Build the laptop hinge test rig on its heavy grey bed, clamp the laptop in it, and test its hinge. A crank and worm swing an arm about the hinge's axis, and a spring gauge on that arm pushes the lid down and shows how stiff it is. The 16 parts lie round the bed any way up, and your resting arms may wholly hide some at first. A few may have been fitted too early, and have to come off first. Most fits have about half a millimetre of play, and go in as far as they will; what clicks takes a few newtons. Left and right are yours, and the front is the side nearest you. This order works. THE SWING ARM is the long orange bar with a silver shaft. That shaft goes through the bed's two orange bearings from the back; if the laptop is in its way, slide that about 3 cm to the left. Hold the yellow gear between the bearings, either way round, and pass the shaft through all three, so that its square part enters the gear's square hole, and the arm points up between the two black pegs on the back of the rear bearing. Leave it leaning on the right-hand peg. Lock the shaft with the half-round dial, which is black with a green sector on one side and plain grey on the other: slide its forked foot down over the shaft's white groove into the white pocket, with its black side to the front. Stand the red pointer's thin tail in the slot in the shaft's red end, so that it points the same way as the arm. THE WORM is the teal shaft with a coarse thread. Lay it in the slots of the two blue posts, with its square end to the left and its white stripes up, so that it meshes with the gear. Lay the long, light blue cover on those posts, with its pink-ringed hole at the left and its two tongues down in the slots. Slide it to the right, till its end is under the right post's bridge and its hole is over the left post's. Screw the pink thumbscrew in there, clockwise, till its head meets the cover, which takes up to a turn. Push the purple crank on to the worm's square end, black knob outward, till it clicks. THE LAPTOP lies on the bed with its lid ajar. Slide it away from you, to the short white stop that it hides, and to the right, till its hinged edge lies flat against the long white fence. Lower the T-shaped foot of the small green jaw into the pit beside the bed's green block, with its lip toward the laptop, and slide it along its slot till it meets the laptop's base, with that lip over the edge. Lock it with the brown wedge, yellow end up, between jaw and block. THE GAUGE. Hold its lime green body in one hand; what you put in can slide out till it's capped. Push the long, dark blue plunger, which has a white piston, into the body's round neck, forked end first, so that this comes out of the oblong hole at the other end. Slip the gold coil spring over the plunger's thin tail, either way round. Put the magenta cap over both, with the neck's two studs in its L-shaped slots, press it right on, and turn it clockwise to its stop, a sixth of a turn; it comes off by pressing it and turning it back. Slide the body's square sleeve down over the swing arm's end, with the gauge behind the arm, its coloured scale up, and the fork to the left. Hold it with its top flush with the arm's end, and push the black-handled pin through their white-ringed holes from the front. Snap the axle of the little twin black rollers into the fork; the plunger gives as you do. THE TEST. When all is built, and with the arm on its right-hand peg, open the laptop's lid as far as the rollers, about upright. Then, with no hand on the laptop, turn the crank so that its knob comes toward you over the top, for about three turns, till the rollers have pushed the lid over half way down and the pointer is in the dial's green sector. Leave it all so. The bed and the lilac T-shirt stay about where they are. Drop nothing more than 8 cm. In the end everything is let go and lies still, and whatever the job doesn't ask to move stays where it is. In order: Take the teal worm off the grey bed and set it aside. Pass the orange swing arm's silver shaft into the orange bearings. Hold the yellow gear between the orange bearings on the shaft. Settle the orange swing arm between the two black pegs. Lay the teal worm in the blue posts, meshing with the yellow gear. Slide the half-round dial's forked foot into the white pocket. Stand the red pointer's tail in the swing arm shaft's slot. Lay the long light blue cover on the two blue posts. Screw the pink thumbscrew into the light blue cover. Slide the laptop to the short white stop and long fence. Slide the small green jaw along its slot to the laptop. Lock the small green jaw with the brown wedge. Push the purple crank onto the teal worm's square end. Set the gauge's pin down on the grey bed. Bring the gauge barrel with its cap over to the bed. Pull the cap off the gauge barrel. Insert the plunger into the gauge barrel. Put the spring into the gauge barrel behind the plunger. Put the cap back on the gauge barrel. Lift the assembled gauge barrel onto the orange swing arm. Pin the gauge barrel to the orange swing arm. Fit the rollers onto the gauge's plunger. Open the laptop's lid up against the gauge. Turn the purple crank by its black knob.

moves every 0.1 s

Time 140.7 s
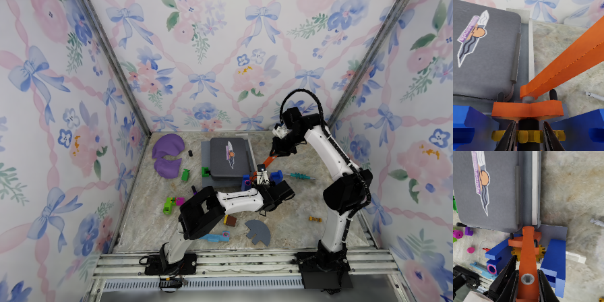C553 R554670379462591514592537510020 L542694362496553585599489512028

R497504495497501498490
R493502494497500495490
R493502494497500495490
R494503494497500496490
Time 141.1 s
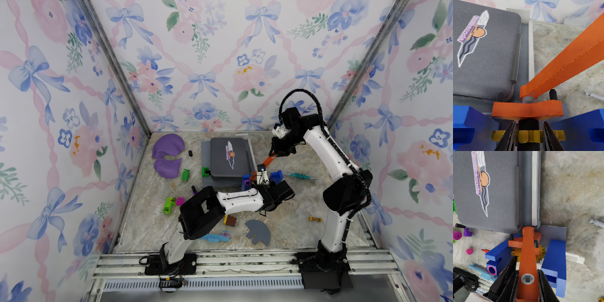C553 R553670378464592515593535510020 L542694362496553585599489512028

R496504494496500498490
R497504494496500498490
R497504494496500498490
R497504494496500498490
R497504494496500498490
R497504494496500498490
R496503495496499497490
R496501495495499497490
R494502492494499495490
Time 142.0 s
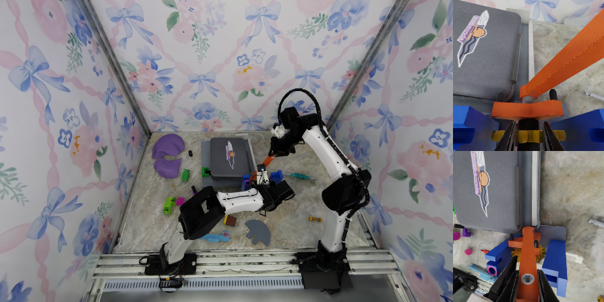C553 R552670378465593515594533511020 L542694362496553585599489512028

R494502488492499494490
R494502488493499494490
R494502487493499494490
R498503488494500497490
